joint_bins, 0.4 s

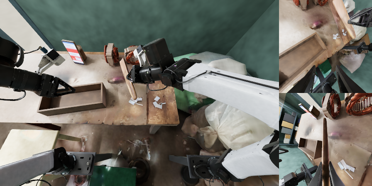R joints 41 104 77 -16 -19 36, 343 58 157, 31 70 -64, 34 -71 -61, 17. L joints 16 79 73 -80 36 36, 252 280 200, 22 -54 -81, -42 -81 42, 51. Camera 53 9 563, 46 1 -89, 2 -100 0

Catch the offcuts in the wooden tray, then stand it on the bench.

96 132 139 80 103 33 0 144 143 137 118 113 204 136
